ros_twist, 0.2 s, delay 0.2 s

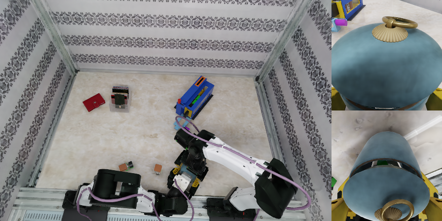R 123 -120 94, -16 11 -98, -53 -85 -1, 74. L 118 -118 41, 81 -51 -29, -52 -85 4, 75. Camera -121 -27 954, 53 2 -85, 5 -100 1

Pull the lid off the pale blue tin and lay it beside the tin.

right_twist: {linear: {x: 0.002, y: -0.001, z: 0.032}, angular: {x: -0.02, y: 0.01, z: 0.00}}
right_gripper: {position: 0.070}
left_twist: {linear: {x: -0.003, y: 0.000, z: 0.001}, angular: {x: 0.00, y: 0.00, z: 0.00}}
left_gripper: {position: 0.071}
